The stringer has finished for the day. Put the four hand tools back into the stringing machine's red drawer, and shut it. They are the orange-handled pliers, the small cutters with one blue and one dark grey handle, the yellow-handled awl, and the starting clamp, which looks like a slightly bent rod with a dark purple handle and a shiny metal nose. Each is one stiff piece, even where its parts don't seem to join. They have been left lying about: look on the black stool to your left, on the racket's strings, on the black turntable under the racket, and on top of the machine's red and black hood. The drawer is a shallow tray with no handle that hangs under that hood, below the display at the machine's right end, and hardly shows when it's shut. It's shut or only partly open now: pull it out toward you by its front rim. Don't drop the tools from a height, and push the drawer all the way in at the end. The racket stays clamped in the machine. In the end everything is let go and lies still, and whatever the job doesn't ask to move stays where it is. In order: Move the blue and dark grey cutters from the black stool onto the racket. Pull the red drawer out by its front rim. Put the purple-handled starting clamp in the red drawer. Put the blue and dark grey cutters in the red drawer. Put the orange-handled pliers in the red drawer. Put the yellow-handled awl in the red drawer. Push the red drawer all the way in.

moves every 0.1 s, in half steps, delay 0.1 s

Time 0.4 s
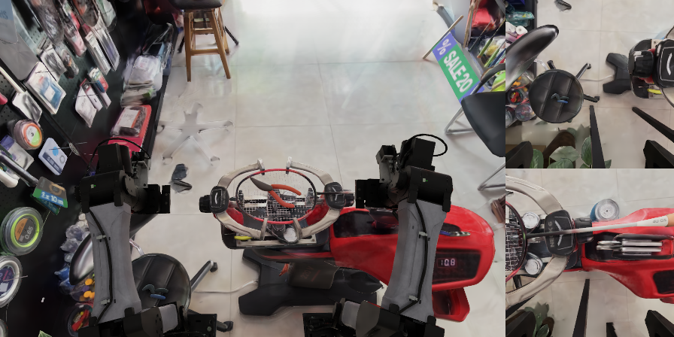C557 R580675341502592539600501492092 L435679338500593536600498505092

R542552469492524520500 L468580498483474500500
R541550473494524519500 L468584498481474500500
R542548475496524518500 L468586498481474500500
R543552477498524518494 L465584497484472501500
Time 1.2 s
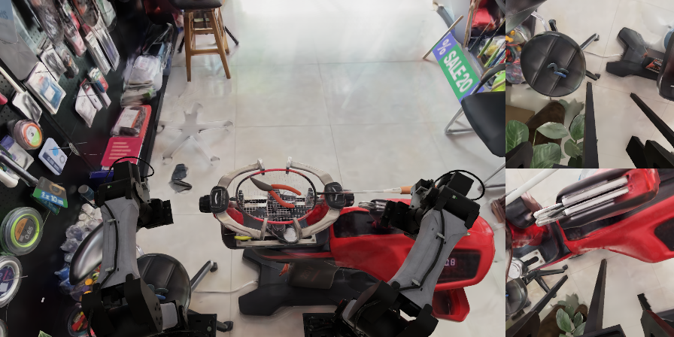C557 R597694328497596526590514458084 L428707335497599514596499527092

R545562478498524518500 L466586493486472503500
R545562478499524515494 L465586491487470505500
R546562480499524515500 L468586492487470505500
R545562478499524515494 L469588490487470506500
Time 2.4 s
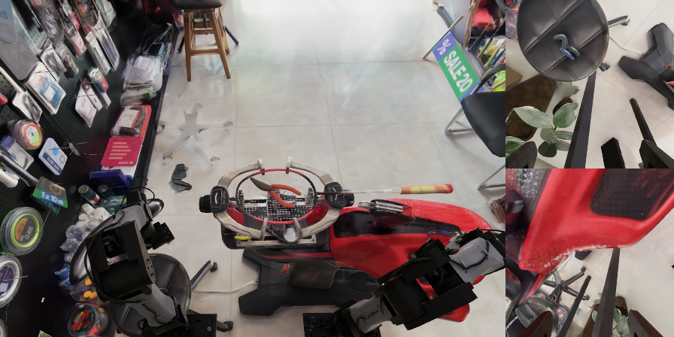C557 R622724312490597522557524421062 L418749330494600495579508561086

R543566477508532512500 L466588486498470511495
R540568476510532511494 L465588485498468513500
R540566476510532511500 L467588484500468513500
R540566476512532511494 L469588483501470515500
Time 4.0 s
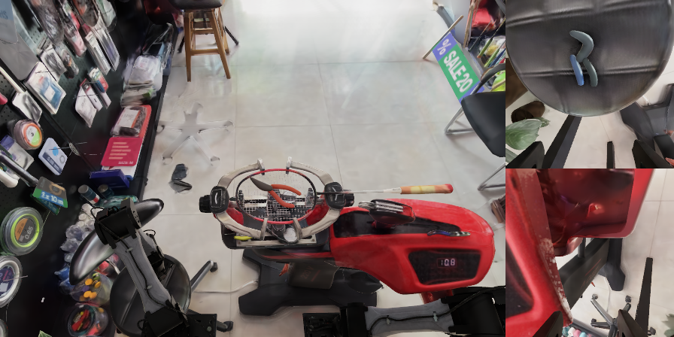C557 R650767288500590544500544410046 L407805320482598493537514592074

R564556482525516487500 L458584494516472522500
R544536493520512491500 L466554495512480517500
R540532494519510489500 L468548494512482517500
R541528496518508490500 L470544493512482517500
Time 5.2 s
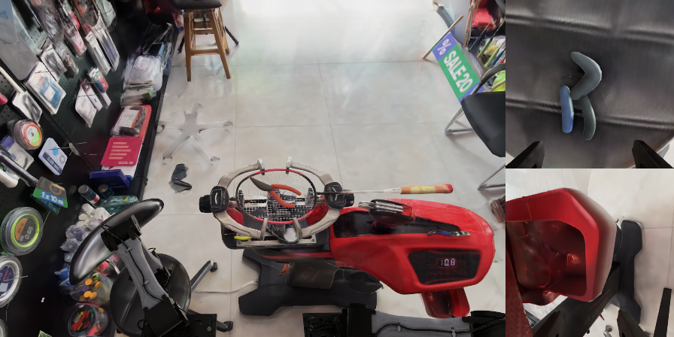C557 R663785281516582554494556417046 L399828318468595504516501599074

R518512502511502496500 L488522483501490508500
R517514500514504497500 L489522481501490508500
R513510502512502498500 L491518480498492507500
R508504504510502499500 L491512480498492505500
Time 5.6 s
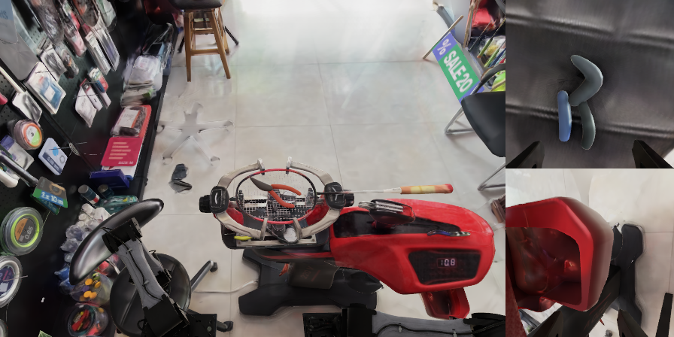C557 R665787280518581555495557418046 L399830318466594506514499599074

R505500507511502501500 L492506484495494504500
R505500507511502501500 L492506484495494504500
R503500508509502501500 L494506483495494504500
R503500508509500501500 L496506482495494504500
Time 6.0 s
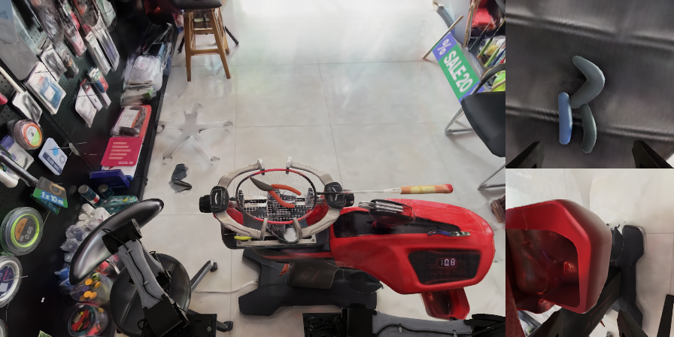C557 R665787280519581556495558418046 L398831318465594507514498599074

R502500506507500502500 L499506484494496502500
L501504485
R496500501 L499502492
R494500502 L501502496
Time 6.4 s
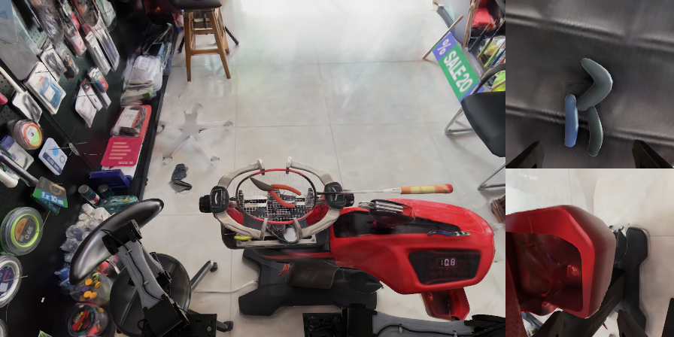C557 R667787280520579558495560420046 L397831317464593504512500599074

R494502502
R494502502 L504502499
R494502502 L504502499
R496502501 L503502497
R496502499 L503500497
R496502499 L504500499
R496500501
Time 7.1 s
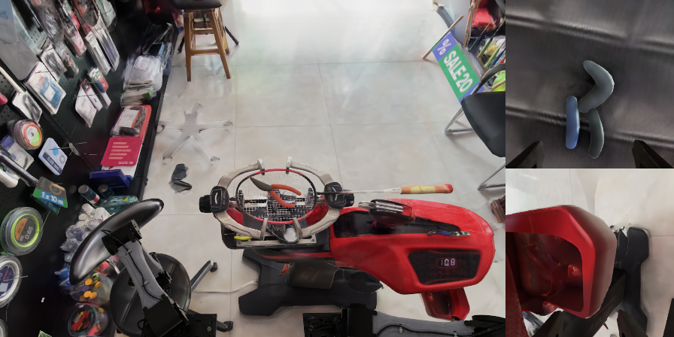C557 R667787280520579559495560420046 L397831316464593504511500599074

hold
hold
hold
hold
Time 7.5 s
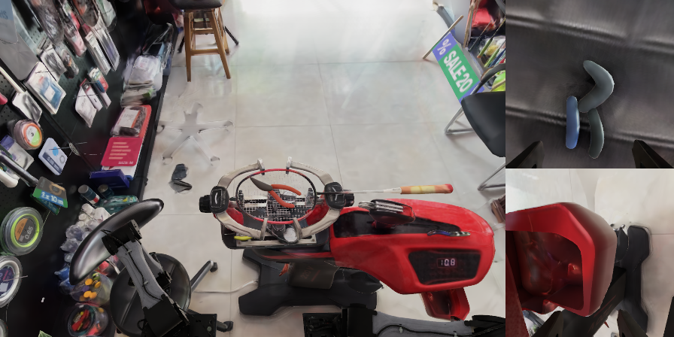C557 R666787280519579559495561421046 L397831316464593504511500599074

hold
R503504503 L499506498
R505508507 L499510498
R505512507 L499514496
R505516509 L498518494
R506516513 L496518495500502500500
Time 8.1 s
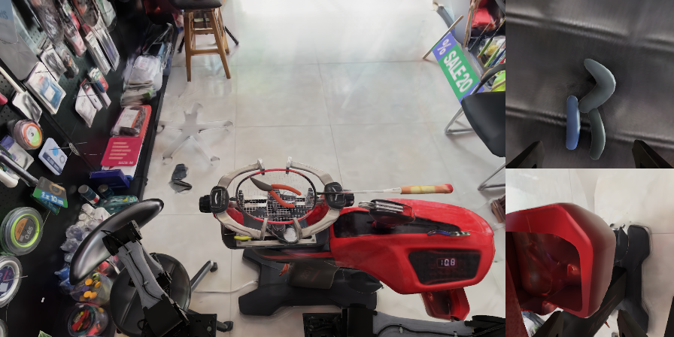C557 R666788281519579559494561421046 L397833316464593504511501599074

R512514515 L494518496
R514514516498500494500 L493518498
R518514515497500492500 L494518500500504500500
R517514513497500492500 L494518500
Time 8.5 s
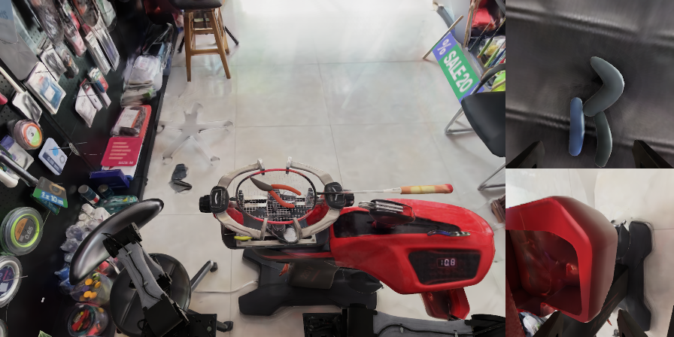C557 R665790283517579559492561421046 L397835315464593503511501599074

R521514512497500492500 L493518498501506497500
R523514511497500491500 L493518498
R523512511497500491500 L496518499
R521512512497500491500 L497518503501506497500
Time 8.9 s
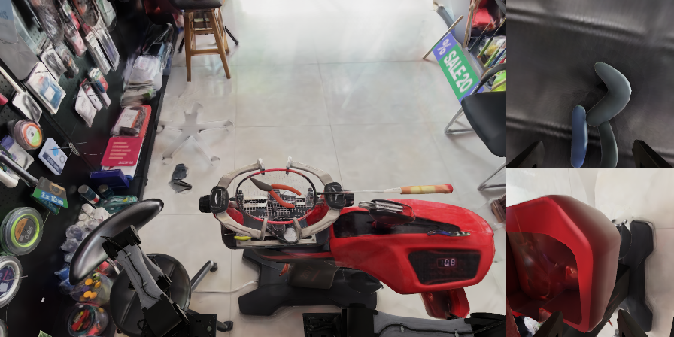C557 R666792284516579559492561421046 L396838314464593502511502599074

R523514511497500491500 L499518504501506497500
R523514511497500491500 L498518505
R523514511497500491500 L497518503
R523514511497500491500 L498520501
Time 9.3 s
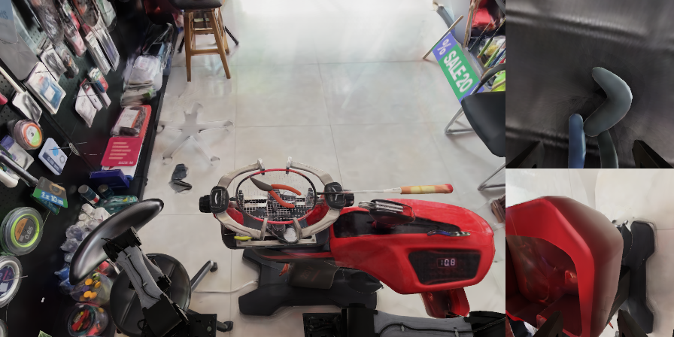C557 R666794286516579560492561421046 L394840315463593503512502599074

R523514511497500491500 L498520501
R523514511497500491500 L500518500
R523514511497500491500 L501518502502504495500
R523512511497500491500 L501516502
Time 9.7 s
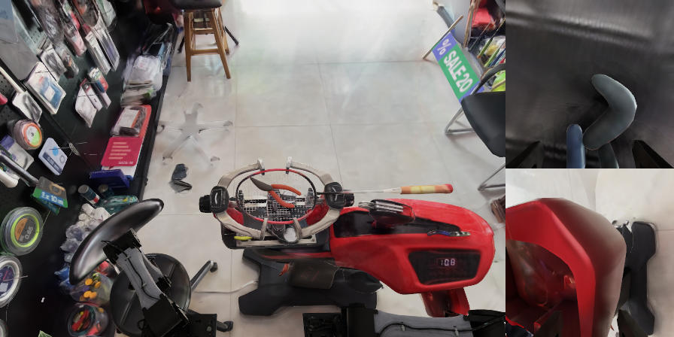C557 R667796288516579560491561421046 L393842315463593503512502599074

R520510508497500491500 L501518504502504495500
R500500500500500500500 L500500500500500500500
R500500500 L500500500
L500498500
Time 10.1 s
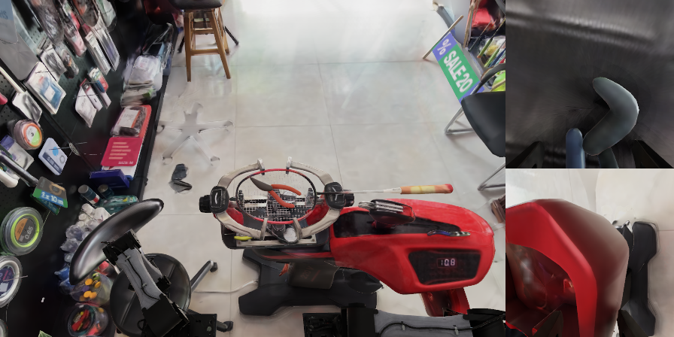C557 R667798289516579560491561422046 L393843315463593503512501599074

L499496503
L499496503
L499494503
L501492502
L501492502
R502500499499500498460 L499492503500500500460
R504500499499500498460 L500492500500500500460
R502500499499500498474 L499492503500500500460
R503498501501500497479 L497492503501500502460
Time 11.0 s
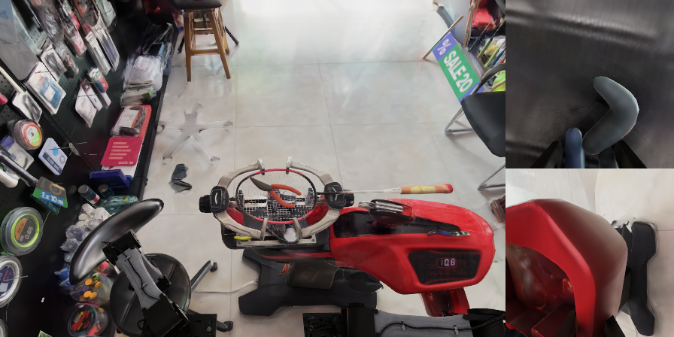C557 R667798289516579559491561421021 L394843314463593503512502599045

R503498501501500497479 L494492508503500501460
R503498501501500497479 L491492510503500503460
R502498489 L491484510
R501498478 L491474511
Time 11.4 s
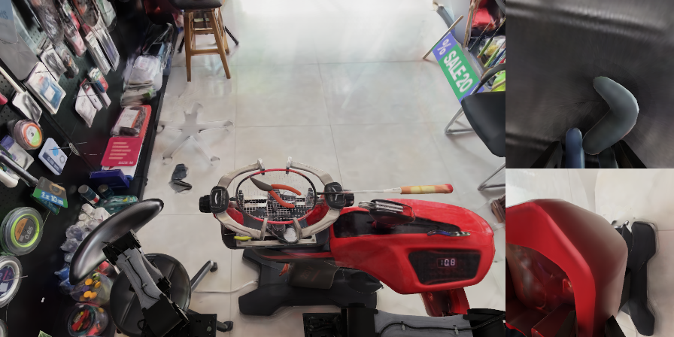C557 R667798289516579559491561421021 L395843313464593501511503599045

R498498452 L491464511
R497498423 L489460512
R496498421 L489468512
R495498413 L489468512
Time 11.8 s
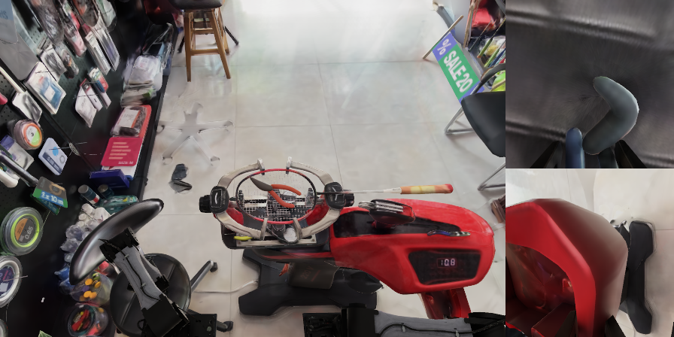C557 R667798284516579559492561421021 L394838313464593501511503599045

R496498410 L491466510
R496498421 L493468509
R495498413 L491468511
R496498410 L489470512
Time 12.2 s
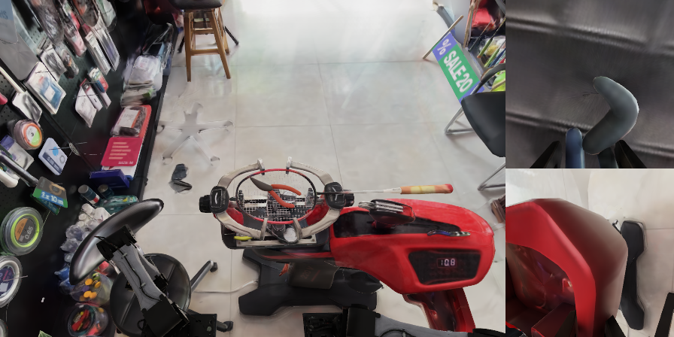C557 R666798272515579559492561421021 L394833313464593501511503599045

R495498419 L491474511
R496498415 L491474511
R497498418 L491478511
R496498421 L493478509
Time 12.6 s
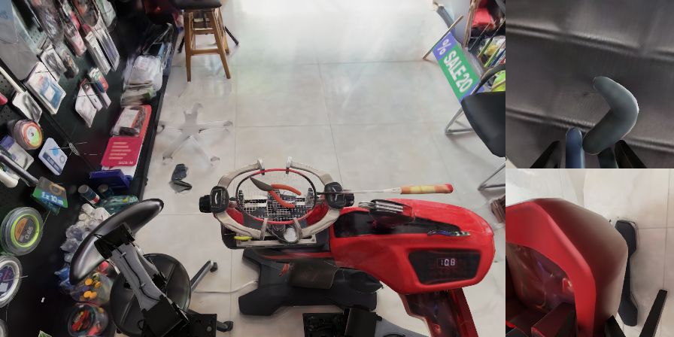C557 R666798260515579560492561421021 L394829313464593501511503599045

R497500442 L493484509
R498500452 L493490509
R498500456 L493496511
R499500456 L493496509
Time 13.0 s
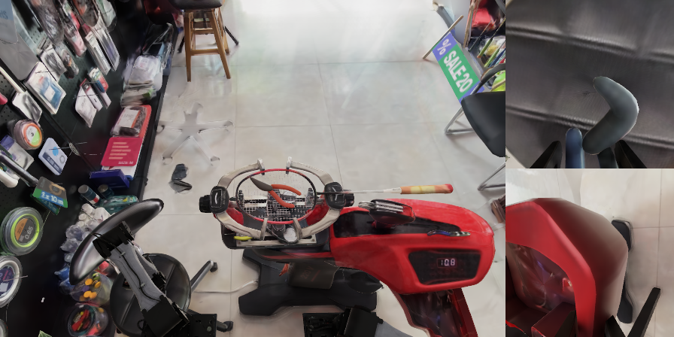C557 R665798252515579560492561421021 L394828313464593501511503599045

R500500458 L493496509
R500500464 L493496509
R500500468 L493496509
R500500468 L493496509
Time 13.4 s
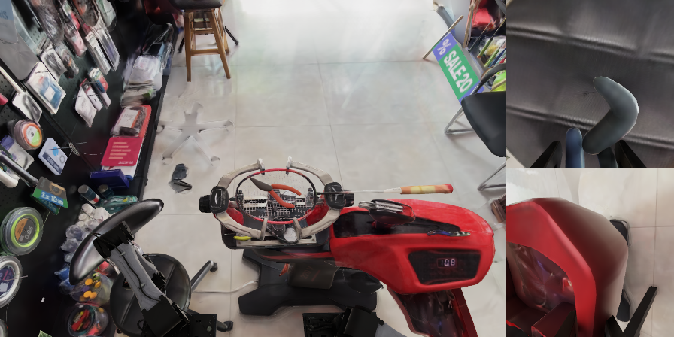C557 R665798248514579560492561421021 L394828313464593501511503599045

R500500468 L493496509
R500500468 L494498508
R501500472 L496498506
R501500472 L497500503
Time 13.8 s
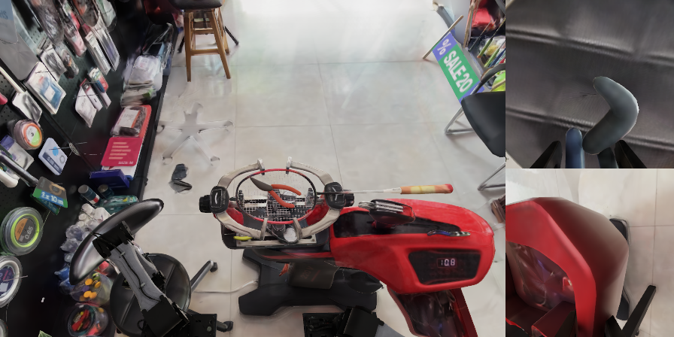C557 R665798246513579560493562422021 L393827314463593502511502599045

R501500472501504496490
R501500472501504496490
R501500472501504496490
R501500472501506496490
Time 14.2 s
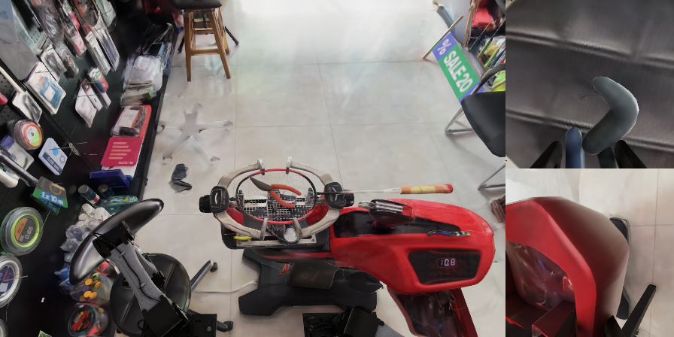C557 R665798246513578561493562422021 L393827314463593503511502599045

R501500472501506496490
R501500472501506496490
R493498486501506496490
R485498499501506496490
R485498499501506496525
R484498497501504496525
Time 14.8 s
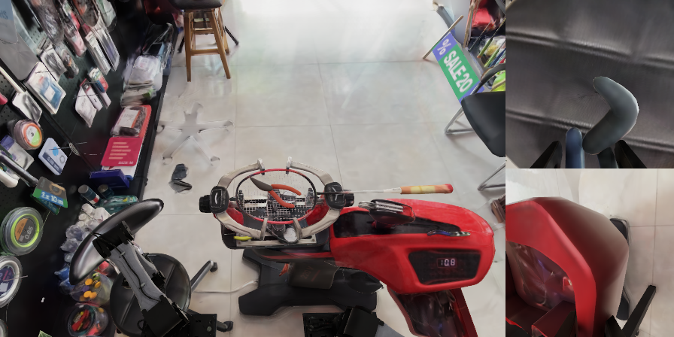C557 R665798246514579560493561421023 L393827314463593503511502599045

R484498497502502499521
R497492497
R502490499
R502490499
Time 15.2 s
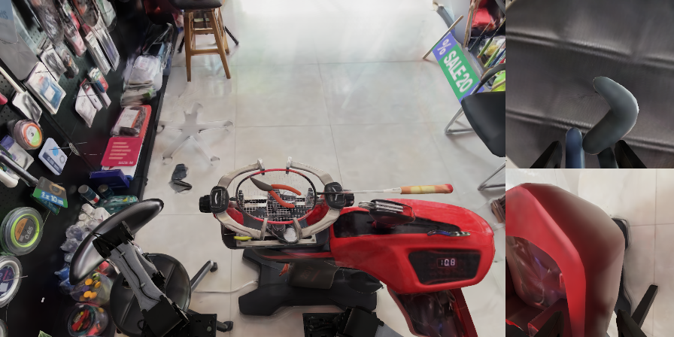C557 R663799246515578560491562422045 L393827314463593503511502599045

R501480496 L500492500
R499470490 L501482502
R501450478 L502466506499502498490
R502432470498500494500 L505452509501502496490
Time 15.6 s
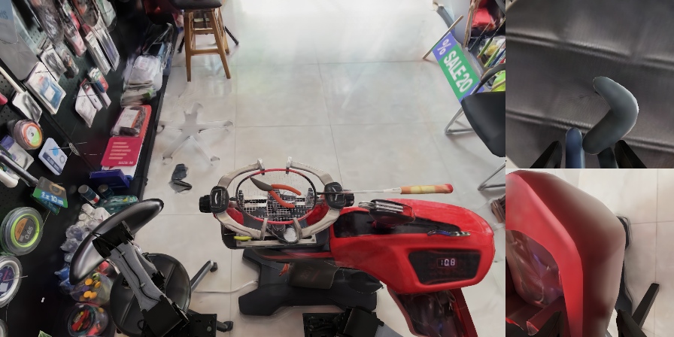C557 R661799246514578561490562422045 L393826314462593503511501599045

R498408469499498496500 L512450517499504492490
R488394477503496501500 L524458521497506486490
R480396486505494507500 L534468520496506482490
R477406519507490514500 L546472522496508476490
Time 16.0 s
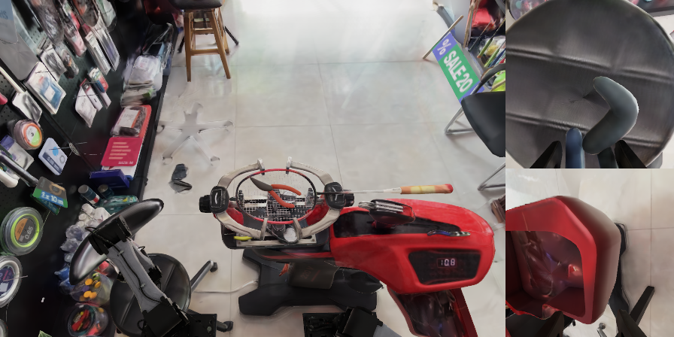C557 R663788240518579559492561421045 L391817319461592506513499599045

R475414549510486522500 L553472524495508472490
R475434551510486522500 L548480515495506474490
R480440564508486523500 L552478522495508472490
R484444569506486523500 L557478525494508470490
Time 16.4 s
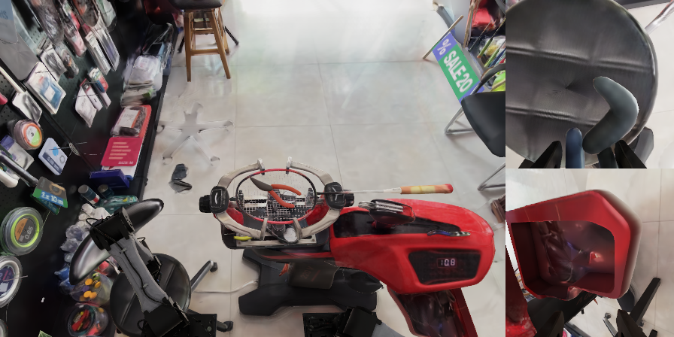C557 R661778244512577563492564423045 L394812326468594509516497599045

R488438574502486525500 L562472533493508467490
R489434578500488525500 L563466542495508466490
R486434577497490527500 L558464546495508468490
R483436574493492528500 L559462543493506468490
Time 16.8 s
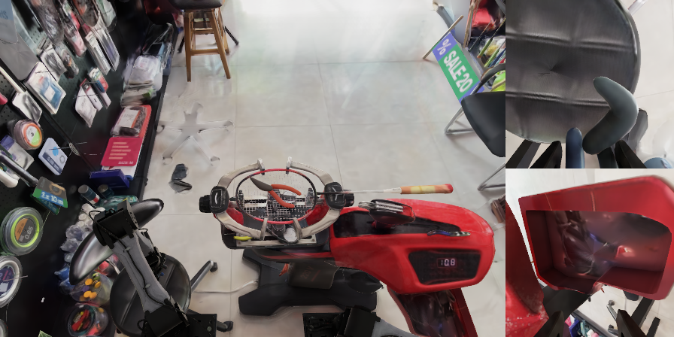C557 R662772255503576565494565424045 L400807333478597509521495598045

R478438571490494527500 L566462537491506467490
R478440571488494527500 L566460532491504467490
R477442569486494526500 L565458530491504467490
R479444569483494523500 L565454530491504469490
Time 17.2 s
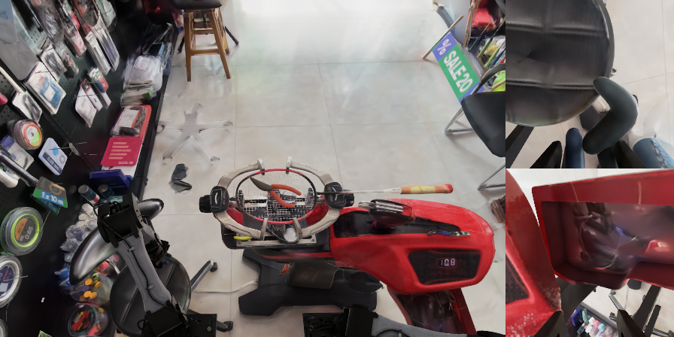C557 R663765267494578562494562421045 L405801342488599510524493597045

R475444568482496521500 L565452530491502469490
R475444568479496520500 L565448530491502469490
R478444565479498518500 L564446531492502471490
R480448564478498516500 L561444530492502471490
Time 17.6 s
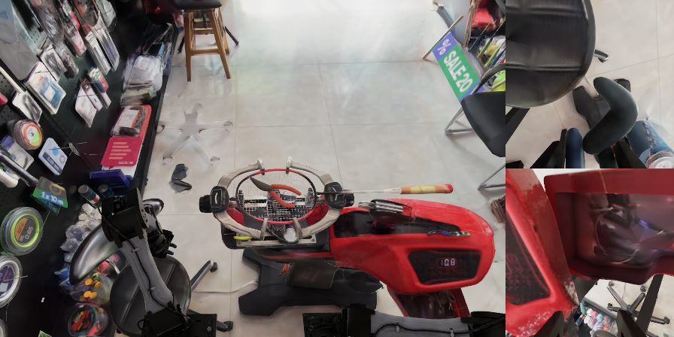C557 R663758279488582556495556417045 L412794349497599510525491596045

R477450563477498514500 L561444530493500473490
R477450561475500513500 L561442530493500473490
R477450561474500509500 L560440528493500473490
R479448560475500507500 L559438530495500472490
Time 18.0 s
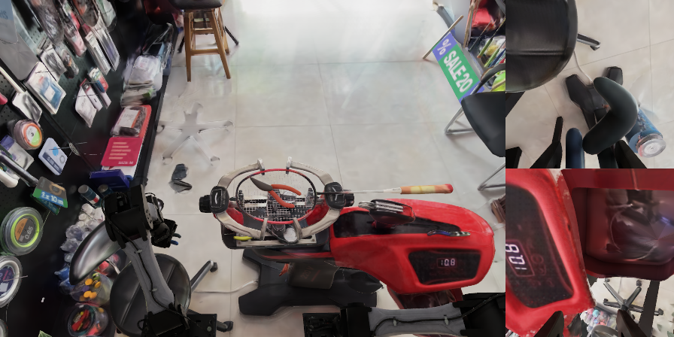C557 R663752291485586549497549413045 L417786356505599510525489596045

R482450559474502505505 L557436531495498474490
R485452556473504503505 L557434531495498474490
R487452555474504498500 L557432531495498474490
R492448556473504497500 L557430531497498473490
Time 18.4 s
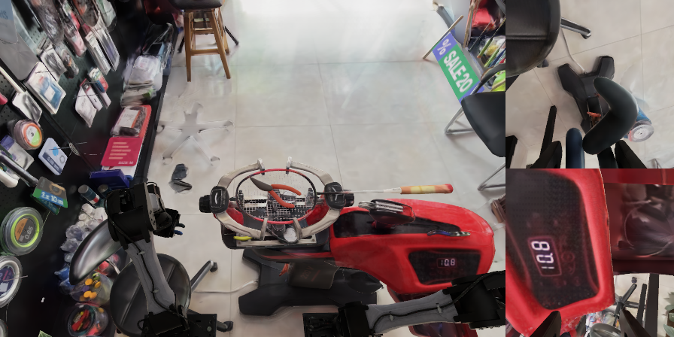C557 R661746303484590541499541409049 L422778363512599511524486596045

R496444556474506492500 L555428532498498475490
R503442556475508490500 L555428530498498475490
R507438557476508485500 L555426532498500477490
R513432557477508483500 L555426532500500477490
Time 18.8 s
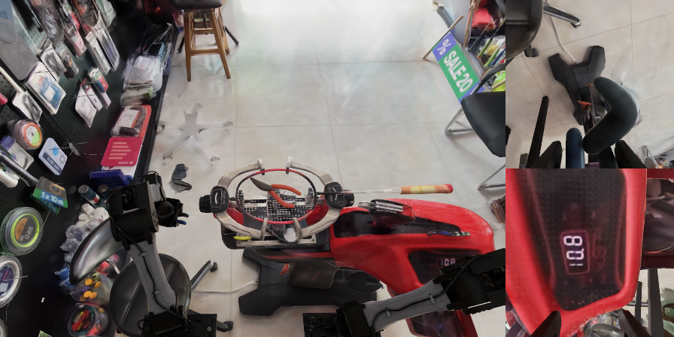C557 R659742314486593533501533406049 L427770370519597514523482596045

R511432557478510480500 L555424532500500477490
R511432557478510478500 L555422532502498476490
R507434557477512476500 L555420532502498476490
R509436556476512474500 L555420532502500476490
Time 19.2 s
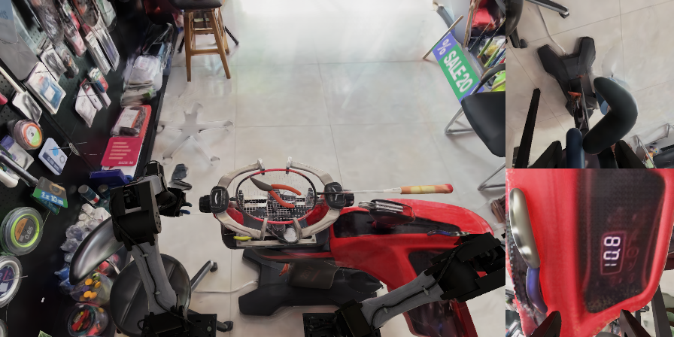C557 R659736326493596526503527404049 L432761377524596517521478595045

R509446533480512479500 L545438520502500480490
R510456530478512480500 L544440517502500480490
R509464525476512481500 L544442510500500481490
R507466527476512479500 L543440515502502482490
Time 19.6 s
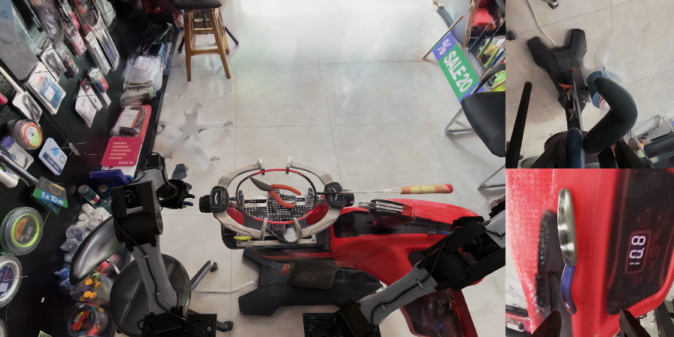C557 R659731335500598520503520402049 L436755381528594519519475595045

R505476520480510484500 L539446514503502484490
R504488511479508488500 L536448511503502484490
R507496502479508488500 L533452510501502485490
R507504502479508488500 L533454510502502487490
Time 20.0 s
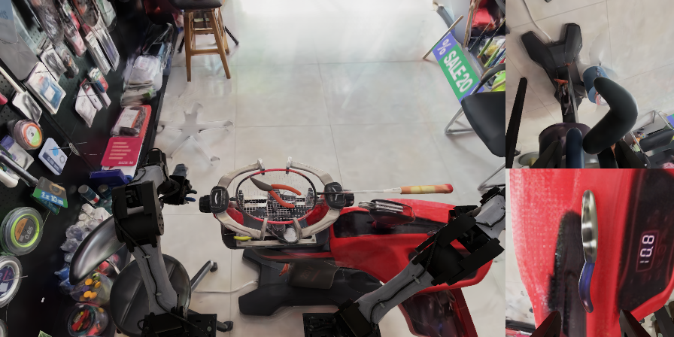C557 R658729340506599514503514401049 L438751384531593521518473594045

R503514503478506491500 L533454510502502487490
R502516506478506493500 L534456507502504487490
R506520504478506493500 L532454508504504486490
R507520502478506493500 L530454509504504486490
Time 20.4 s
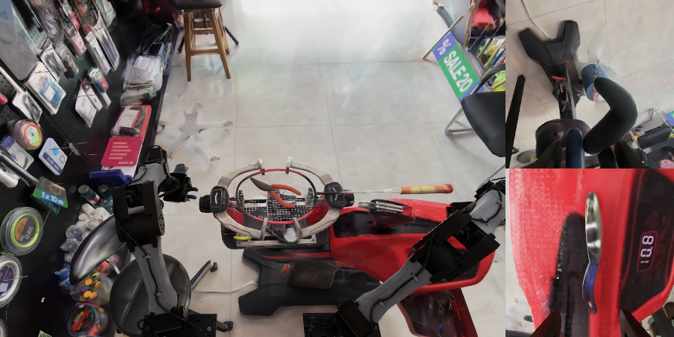C557 R657729343509599509503509400049 L439748385532592522518472594045

R506516498481506494500 L530456507504502486490
R507510495483504493500 L527458505502502489490
R507508491485504494500 L527462503502502489490
R509506490485504494500 L526466502501504489490
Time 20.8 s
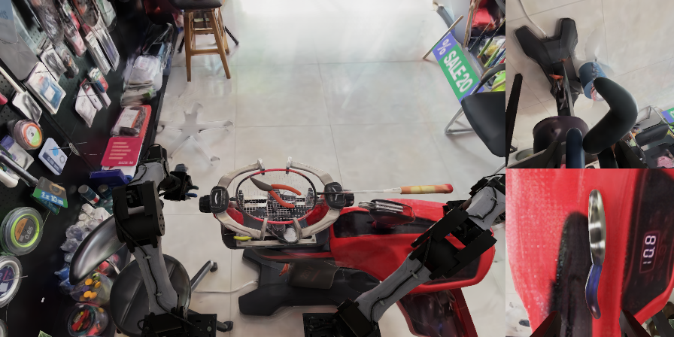C557 R656731344510599506502506400049 L440747386533592523517471594045

R509506490488504496500 L524466502501504489490
R507506491488504496500 L524468502501504489490
R506506492490504497500 L524470502501504489490
R502504493491502499500 L521474499501502491490
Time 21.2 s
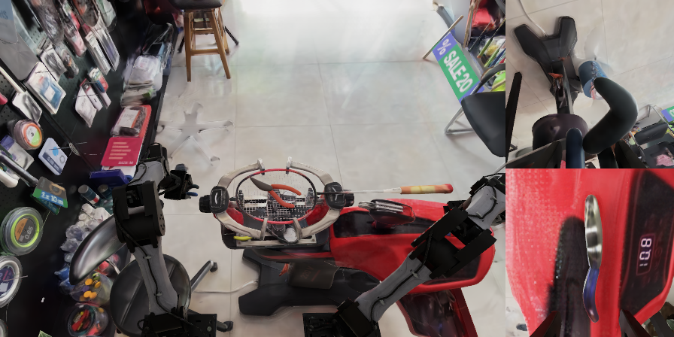C557 R657731343512599503501503400049 L441745386535591522517470594045

R501502497 L515482499502502493490
L506490498
hold
L499504498
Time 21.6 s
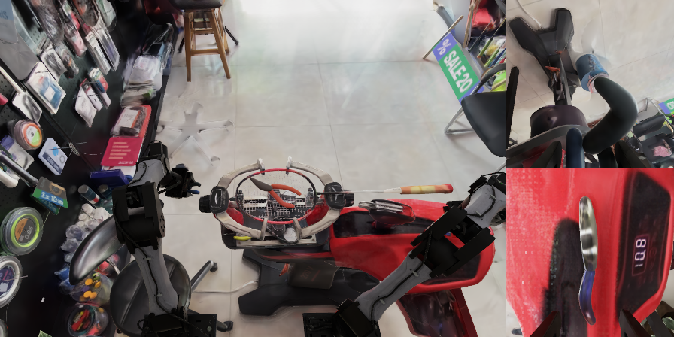C557 R658731343512599499501499400049 L444742387538590523517469593045

L497504499
L497504499
L497504499
L497504499
L497504499
L497504499
L497504499
L497504499
L497504499
L497504499
L498504501
L498504501
L497504499
L499504498
R501506502501498497500 L499504498
R501512502 L499504498
R501516502 L499504498
R499522503501496496500 L499504498
R499526503501496496500 L499504498
R501524504500496494500 L499504498
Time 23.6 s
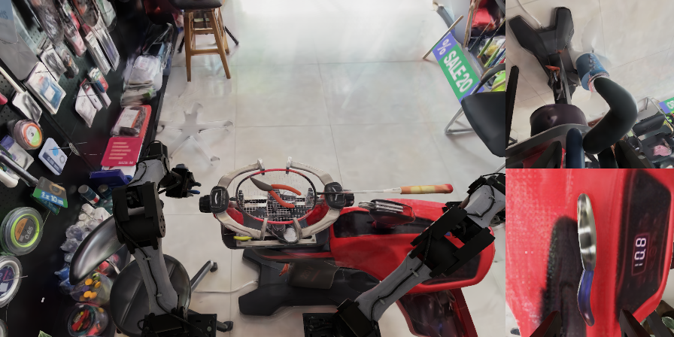C557 R657733343512599499501499400049 L444742386538589523517469593045

R508520506501494491494 L499504498
R510520505501494491494 L499504498
R509522501499494492500
R511522501499494492500
